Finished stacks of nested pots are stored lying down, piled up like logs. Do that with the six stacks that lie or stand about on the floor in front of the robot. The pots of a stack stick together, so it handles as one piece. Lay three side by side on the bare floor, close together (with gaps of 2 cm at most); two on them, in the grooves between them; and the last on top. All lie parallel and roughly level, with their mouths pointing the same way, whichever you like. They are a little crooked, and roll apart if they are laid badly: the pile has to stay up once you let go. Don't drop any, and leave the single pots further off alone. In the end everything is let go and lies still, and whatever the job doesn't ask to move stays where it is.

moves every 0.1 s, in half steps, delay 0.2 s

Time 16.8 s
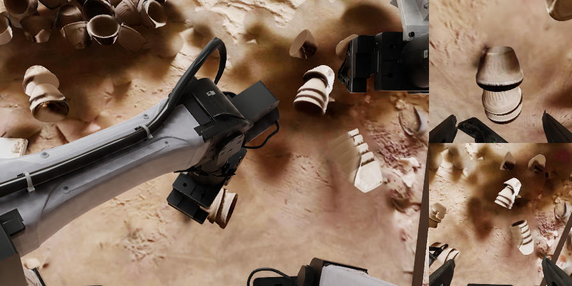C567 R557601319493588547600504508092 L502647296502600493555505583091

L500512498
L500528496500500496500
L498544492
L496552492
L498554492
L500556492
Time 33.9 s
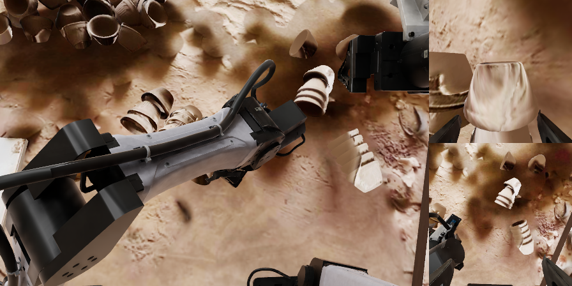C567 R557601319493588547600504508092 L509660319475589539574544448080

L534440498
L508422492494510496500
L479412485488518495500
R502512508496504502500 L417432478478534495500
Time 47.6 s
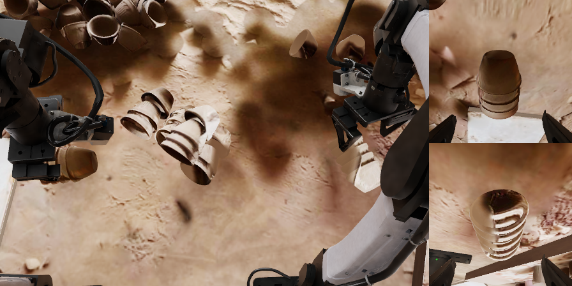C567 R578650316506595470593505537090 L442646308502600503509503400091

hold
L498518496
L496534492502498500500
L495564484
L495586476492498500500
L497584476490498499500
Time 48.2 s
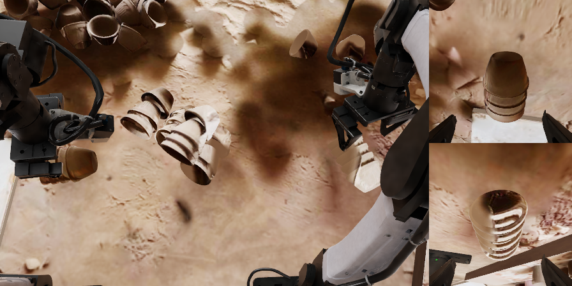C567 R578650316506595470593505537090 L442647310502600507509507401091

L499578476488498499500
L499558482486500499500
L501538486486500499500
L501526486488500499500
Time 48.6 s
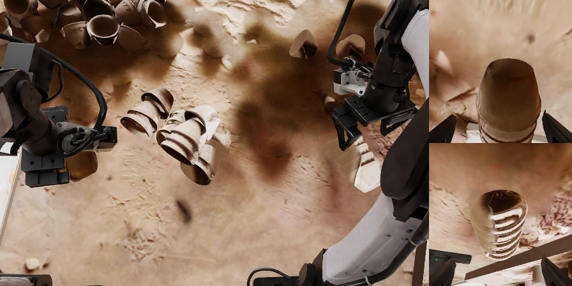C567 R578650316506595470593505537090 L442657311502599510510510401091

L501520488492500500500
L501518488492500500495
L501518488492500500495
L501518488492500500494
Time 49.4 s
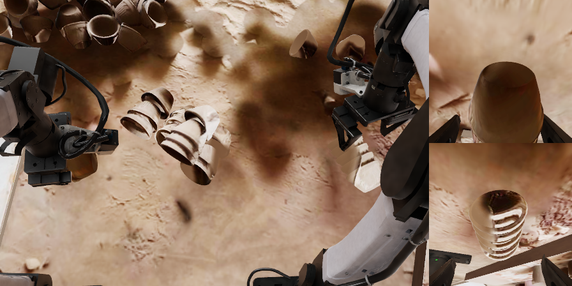C567 R578650316506595471593505537090 L442661310502600506510506401081

L500506494498500500494
L500502496500500500494
L500500498500500500494
L500500500500500500494
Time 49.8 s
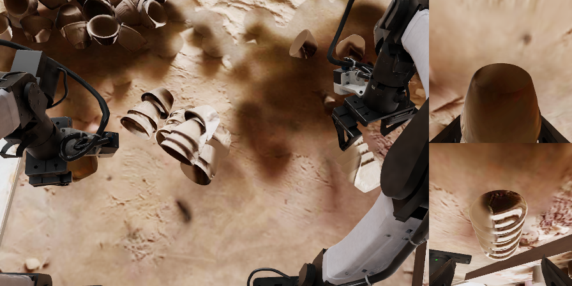C567 R578650316506595471593505537090 L442662309502600504510504401072

L500500502500500500494
L500498502500500500495
L500498502500500500507
L500486506
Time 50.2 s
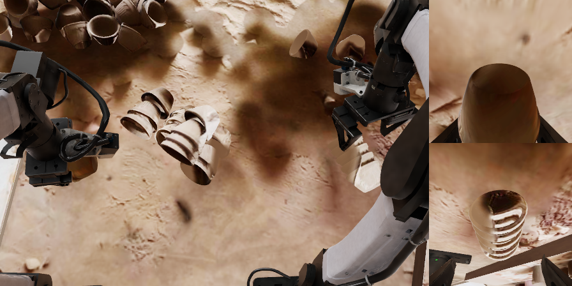C567 R578650316506595471593505537090 L442662309502600504510503401071

L499474510
L507438518502496498500
L515402527504492498500
L552386549501472488500
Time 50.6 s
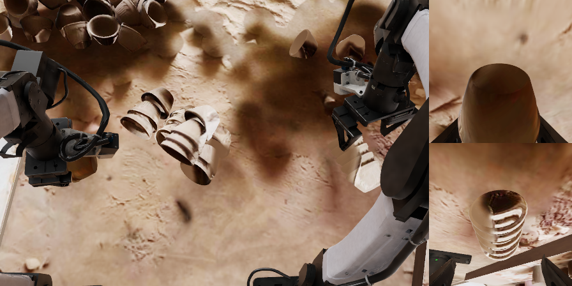C567 R578650316506595471593505537090 L442661308502600501510501401071

L589386565497452480500
L630416573487430471500
L651444568476414467500
L661458566466406466500
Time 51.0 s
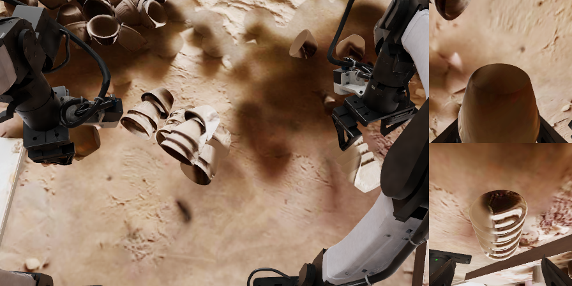C567 R578650316506595471593505537090 L448645315506600498523496403071

L667458567462402468500
L651464558461410472500
L636472543463420474500
L591490521473444481500
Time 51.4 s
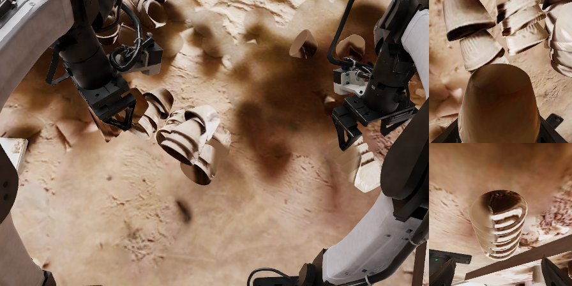C567 R578650316506595471593505537090 L470640330521597487559476423071

L558502507483464487500
L534496500493482490500
L526492497496492492500
L520492493496496494500
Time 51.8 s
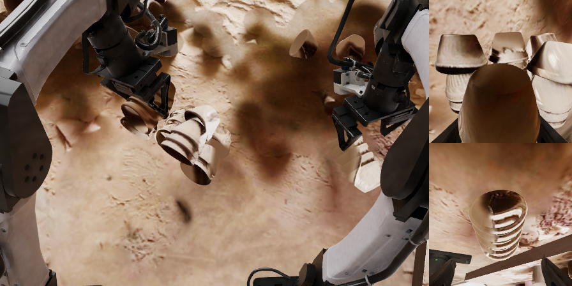C567 R578650316506595471593505537090 L480642335531593481576464446071

L520492493496498494500
L520492493496500494500
L520492493498502492500
L516492493498502494500
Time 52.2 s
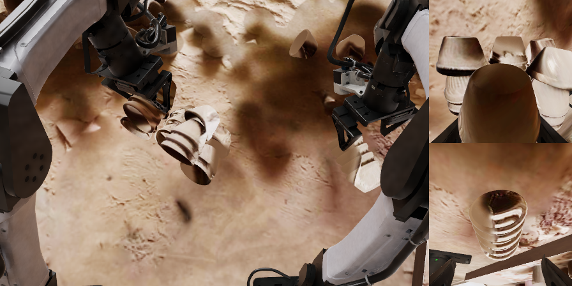C567 R578650316506595471593505537090 L481642335532593482578463449071

L510494497
L504494498
L502496500
L502496502
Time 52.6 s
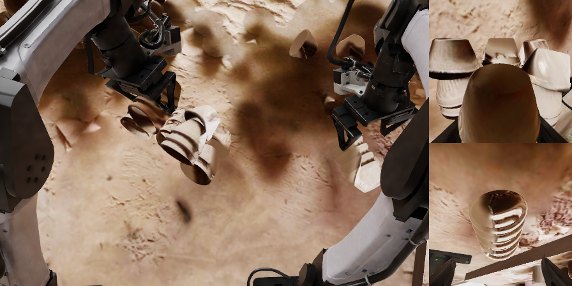C567 R578650316506595471593505537090 L483641335534592481576461449071

hold
L500496502
L500496504
L500498504
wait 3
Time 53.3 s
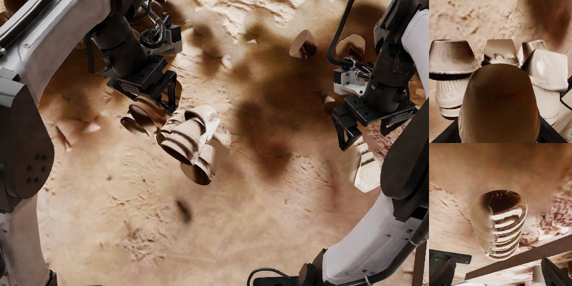C567 R578650316506595471593505537090 L483641335535592481576460449071

L496512492502504504500
L495526482504506506500
L495532480502506508500
L491526482500504508500
L490510493504502504500
L490510495504502504500
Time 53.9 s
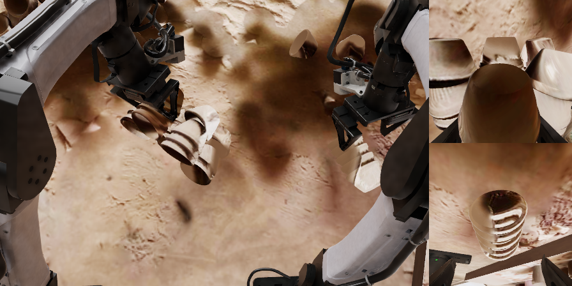C567 R578650316506595471593505537090 L484645333533592479576461448071

L488508493
L488506493
L488506493
L490504493
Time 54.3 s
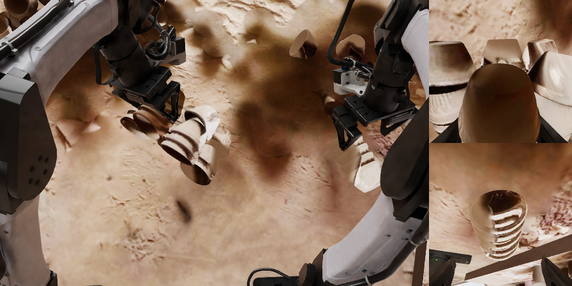C567 R578650316506595471593505537090 L485647334534592480576461447071

L488504493502502504514
L488504493502502504507
L488504493
L490502493
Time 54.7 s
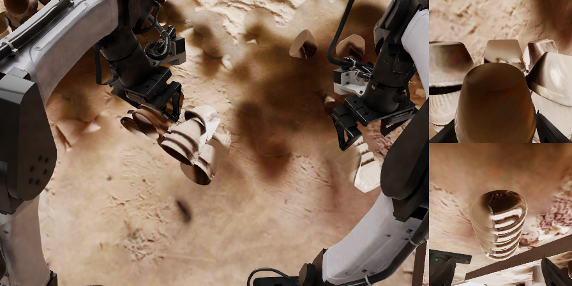C567 R578650316506595471593505537090 L485647334534592480576461447078

L490500495
L492500498
L494498500
L496492506
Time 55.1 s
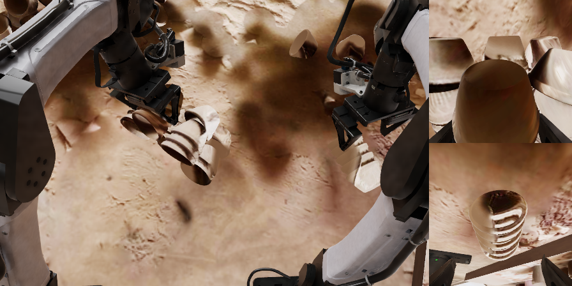C567 R578650316506595471593505537090 L484648333533592480576462447078

L496486508
L493476512
L493466518
L487450525504500498500
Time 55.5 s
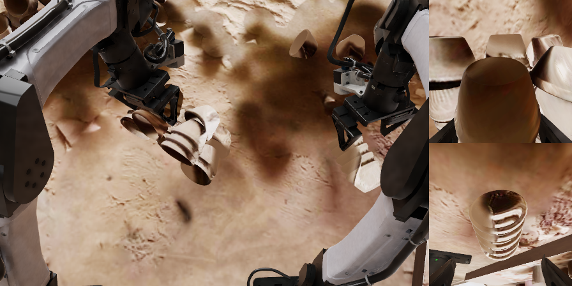C567 R578650316506595471593505537090 L483647333532593480575463446078

L478440531504498498500
L442446499512498505500
L408462463517498513500
L374476415517498525506
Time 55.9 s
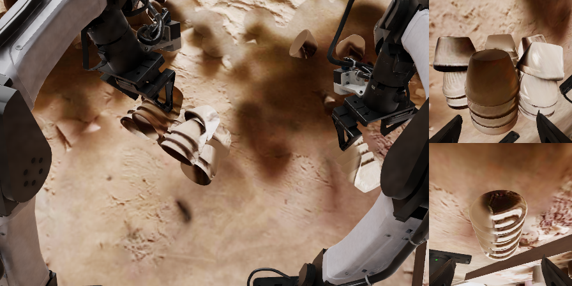C567 R578650316506595471593505537090 L481636334532593483575464444078

L361476397523500529506
L357488389518502535507
L355498390516502539500
L367504405512502537505
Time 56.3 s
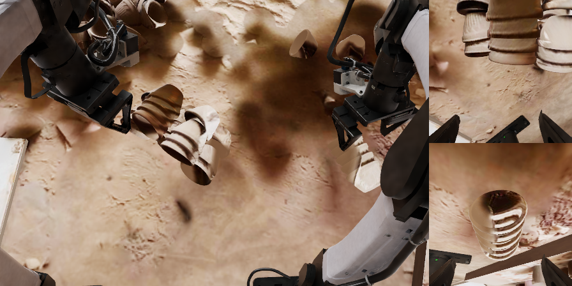C567 R578650316506595471593505537090 L462631319522597493579478443084

L376502414510502535500
L407502439507504526500
L434504455501504520500
L463508476495504514500
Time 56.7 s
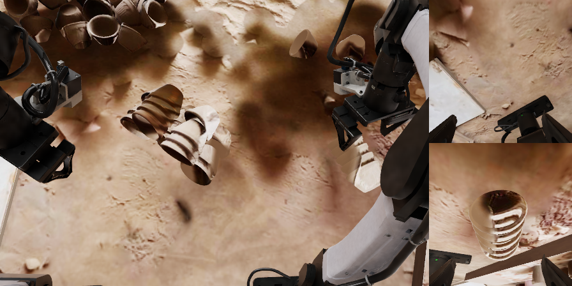C567 R578650316506595471593505537090 L442629302506600504582498443090

L481510487494502508500
L488508493494500504500
L492506496494500502500
L494506498494498502500
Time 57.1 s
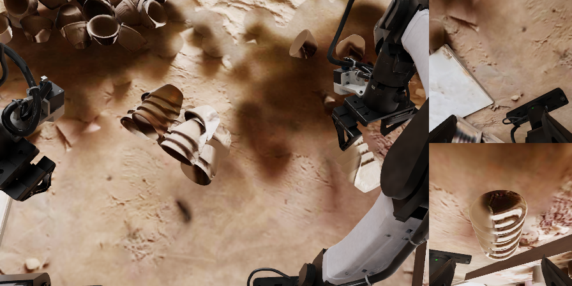C567 R578650316506595471593505537090 L437630298499600506581504441090

L494506498494498500500
L496506498494498500500
L498506498
L500504500
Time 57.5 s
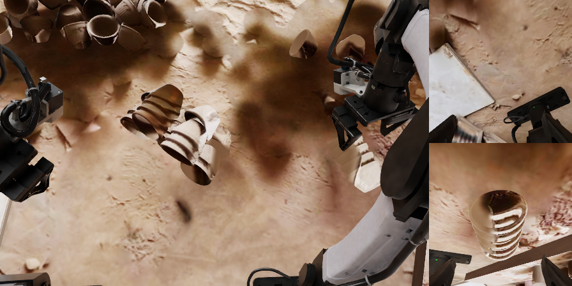C567 R578650316506595471593505537090 L436630298499600506581504441090

hold
hold
hold
hold
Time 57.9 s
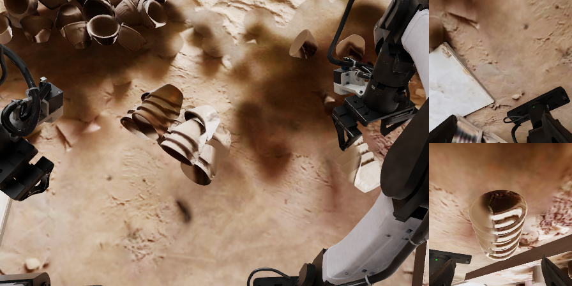C567 R578650316506595471593505537090 L436630298499600504581503441090

hold
R501516490500498500500
R499532482500494498500
R500558468496494500500
R502568456494494500500
R504558460496494500500
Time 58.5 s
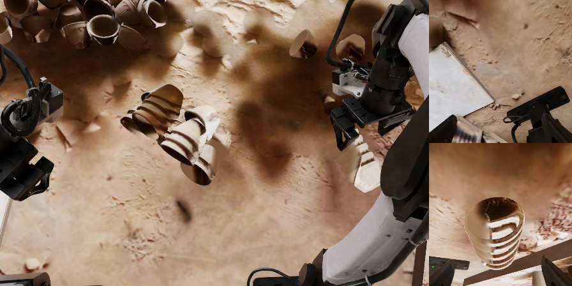C567 R578653317507596473593503537090 L436630298499600504581503441090

R508546462496494500500
R509522476496494500500
R509506486496494500500
R505500490496494500500
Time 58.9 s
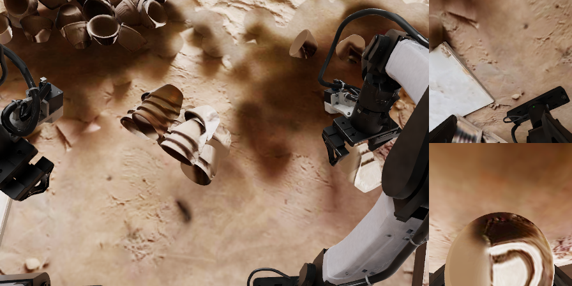C567 R578664314507596472593504537090 L436631298499600504581503441090

R505500490496494500500
R505500490496496498495
R505500490496496498495
R505500490496496498494
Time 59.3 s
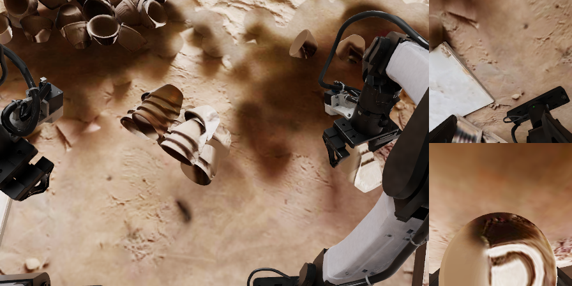C567 R579665313507596472593504538090 L436631298499600504581503441090

R505500490496496500494
R502502492498496500494
R502502492498496500494
R500502492498498500494
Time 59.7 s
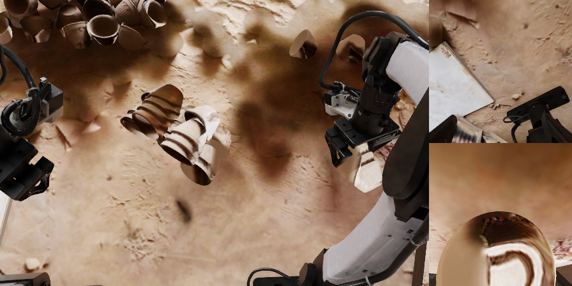C567 R579665313508596472592504538081 L436631298499600504581503441090

R498502492498500500494
R498502494498500500494
R500500496500500500494
R502498498500500500494
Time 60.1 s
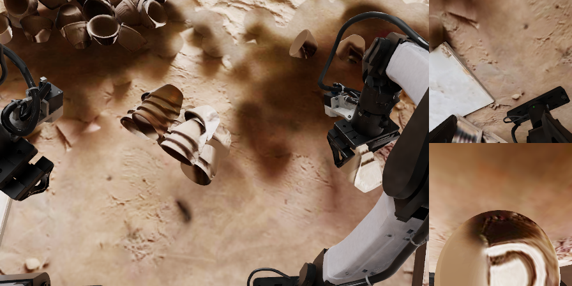C567 R579665313508595471592505539073 L436630298499600504581503441090

R502498498500500498495
R502498498500500498495
R504486500500500498507
R506472504
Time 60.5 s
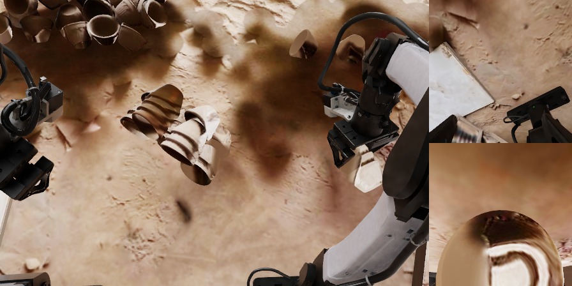C567 R579665312507595471592505539071 L436630298499600504581503441090

R481442511504484502500
R459414518508468506500
R412402540523436515500
R367400549533410522500
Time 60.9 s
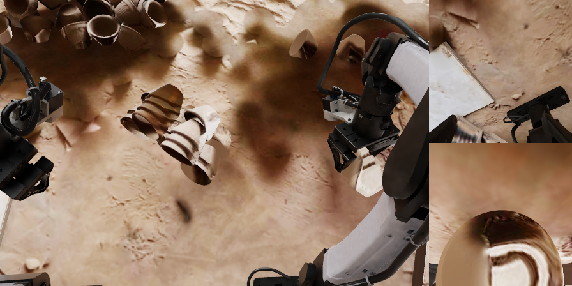C567 R578662309506594466591509542071 L436630298499600504581503441090

R338406540531394526500
R328414529525388527500
R329418523521386521500
R327416523523386519500
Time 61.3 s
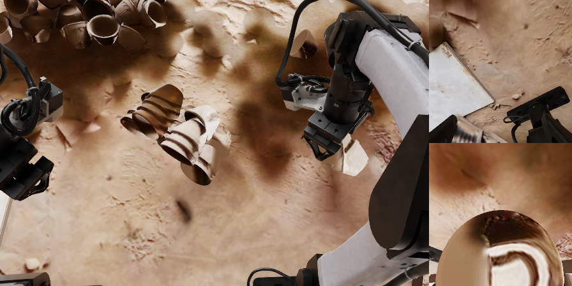C567 R560650314512597481561508579071 L436630298499600504581503441090

R324410525525386515500
R327406521525386511500
R327406519526386505500
R329408519524386497500
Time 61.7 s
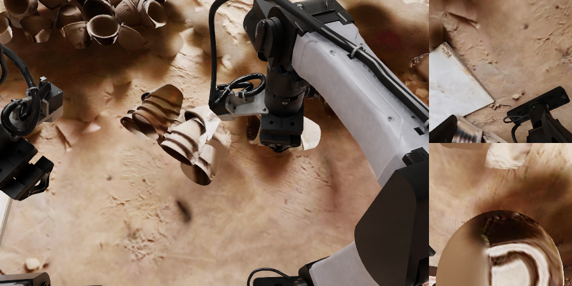C567 R535641317513599496502503600071 L436630298499600504581503441090

R333416520523386487500
R335426520523386481500
R369462511513402477500
R400494501505416472500
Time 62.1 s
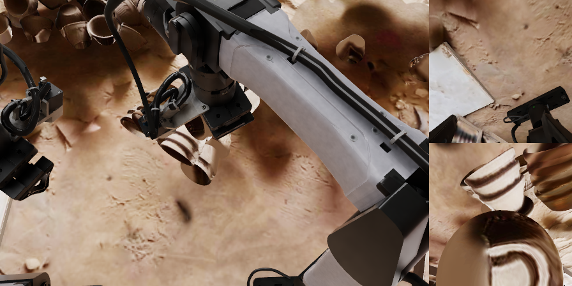C567 R510629320510599513450494586071 L436630298499600504581503441090

R444520503497448476500
R463526512497470482500
R479508515500486492500
R481490511504492500500
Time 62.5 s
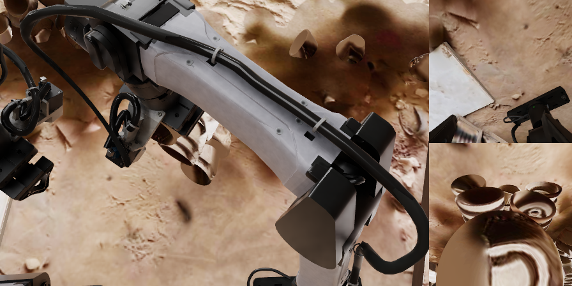C567 R493629322517597519415504553071 L436630298499600504581503441090

R482480507506496504500
R482480505506496504500
R484482505506498504500
R484482505504498504500
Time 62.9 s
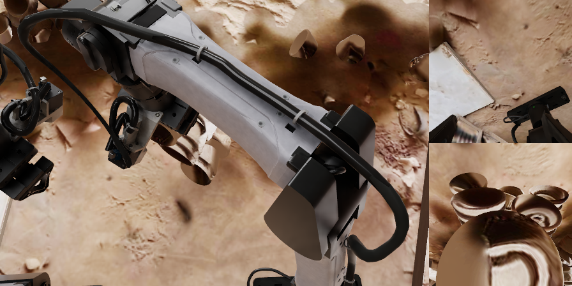C567 R492631323520596518414508550071 L436630298499600504581503441090

R486488503
R490494501
R494502500
hold
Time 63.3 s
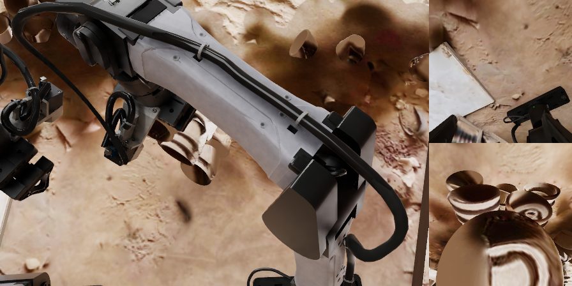C567 R491629323518596520413506550071 L436630298499600504581503441090

hold
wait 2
R501512490504502500500
R501526480506502500500
R507532478
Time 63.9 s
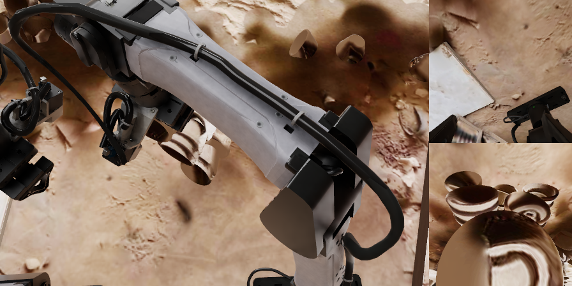C567 R490629323518596520413506549071 L436630298499600504581503441090

R513520485
R512500495506506504500
R512500497504506504500
R512502497504506504500
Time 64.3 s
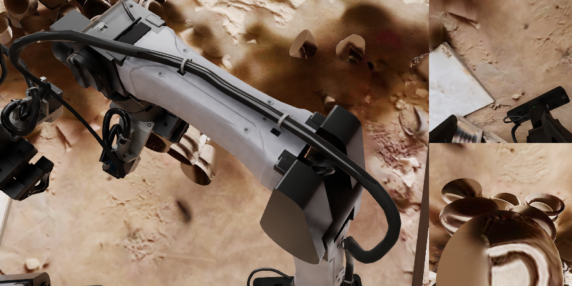C567 R489635321520596521412508548071 L436630298499600504581503441090

R510502499502506502500
R510502497502506502500
R510502499502506502500
R510502499502506502522
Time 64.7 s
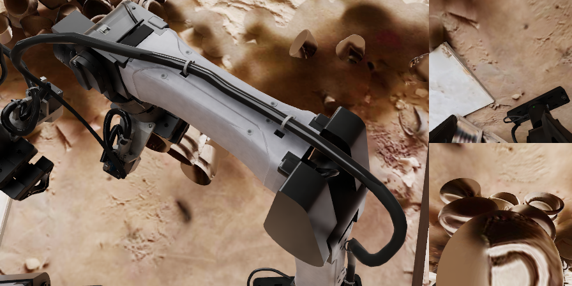C567 R489635322519596522413507548071 L436630298499600504581503441090

R510502499502506502522
R510504497500506502512
R510502495
R506498494
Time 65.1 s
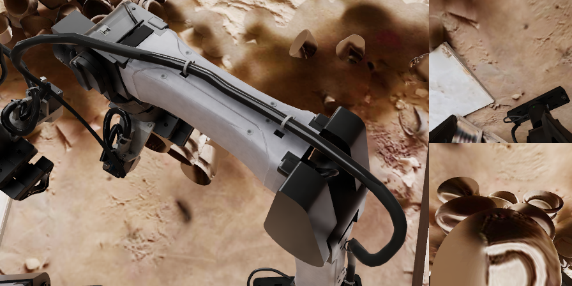C567 R489636322519595523413506549091 L436630298499600504581503441090

R504498496
R500492498
R496488500
R494478502
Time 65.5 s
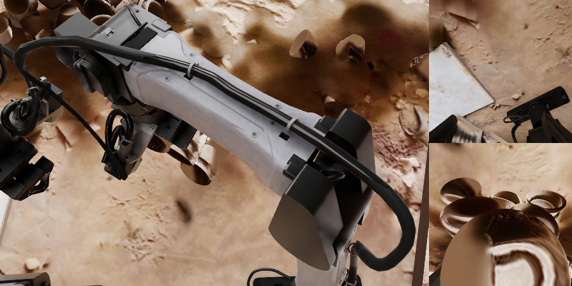C567 R490635321519595523414505550091 L436630298499600504581503441090

R490464505
R485452511
R483448511
R500444494506498508500
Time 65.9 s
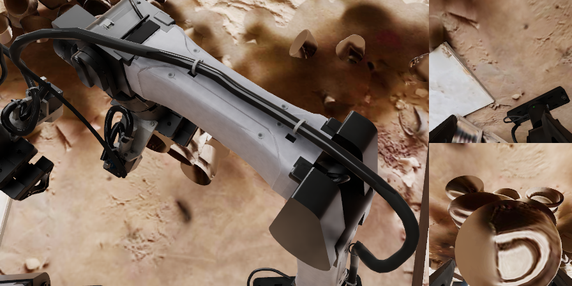C567 R491631321519596523414505550091 L436630298499600504581503441090

R519446473511498513500
R549452446509500510500
R564452431508500508500
R549472442
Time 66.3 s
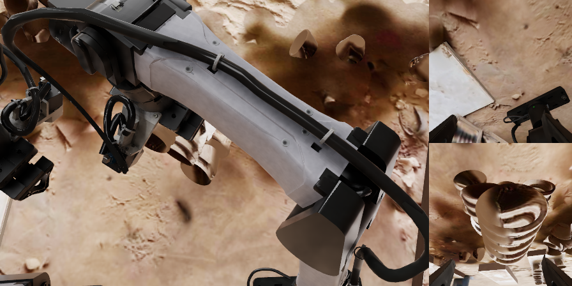C567 R493622319515595526414500551091 L436630298499600504581503441090

R532494460
R515508479496498494500
R507510490496498494500
R500508494
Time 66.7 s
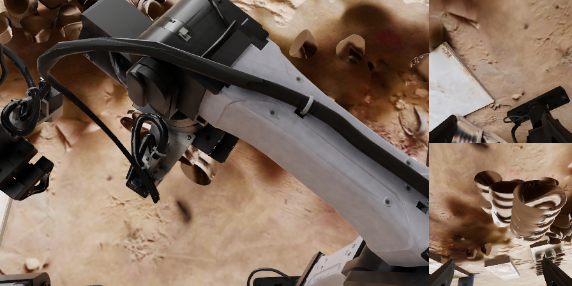C567 R501615310510595529414494551091 L436630298499600504581503441090

R500506494
R500504496
R500504496
R500504496
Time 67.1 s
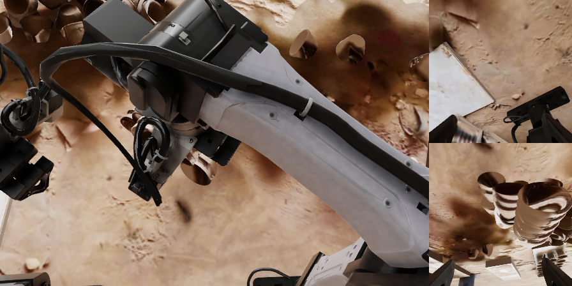C567 R502616309511595529414495551091 L436630298499600504581503441090

hold
hold
hold
hold
hold
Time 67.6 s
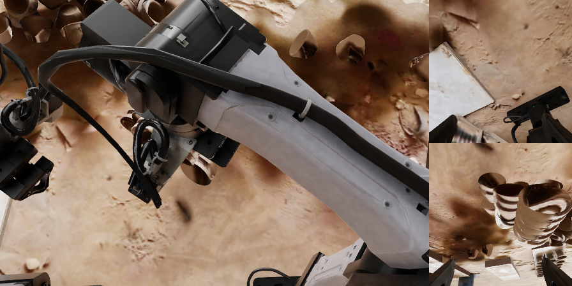C567 R502616309512595529414495550091 L436630298499600504581503441090

hold
hold
hold
hold
